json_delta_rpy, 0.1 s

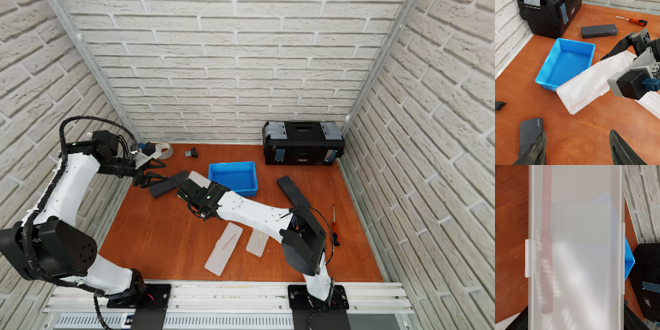R 316 65 159, 66 5 -75, 69 -44 58, 68. L 344 240 269, 29 -75 -60, -94 -35 -1, 60. Camera -48 -57 800, 63 0 -78, 0 -100 1

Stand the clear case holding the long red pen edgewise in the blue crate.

{"right": {"position": {"x": 1.0, "y": -6.1, "z": 1.7}, "rotation": {"roll": -1.7, "pitch": -3.2, "yaw": 1.6}, "grip": 0.30}, "left": {"position": {"x": -0.4, "y": -15.4, "z": 0.6}, "rotation": {"roll": 0.1, "pitch": 0.0, "yaw": -2.0}}}
